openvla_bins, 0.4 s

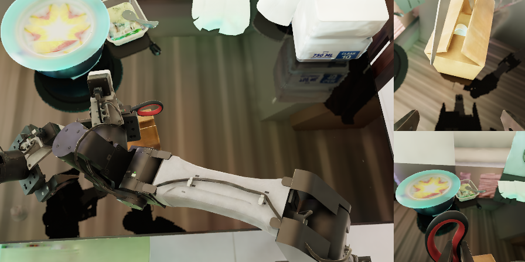R -166 -63 712, -18 -74 65, 98 -13 11, 9. L -278 60 787, 59 -5 81, 51 80 -32, 92. Camera 858, 4 -39 -92

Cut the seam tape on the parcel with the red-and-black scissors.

131 119 96 130 123 132 0 128 128 128 128 128 128 255
